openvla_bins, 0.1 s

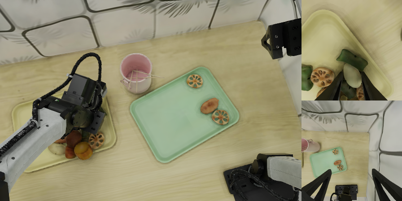R 301 -142 564, -10 -18 98, 97 -23 6, 94. L -181 61 800, 8 14 99, 92 37 -13, 42. Camera 797, 0 -31 -95

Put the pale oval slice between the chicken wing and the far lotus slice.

128 128 128 128 128 128 255 128 128 128 128 128 128 89
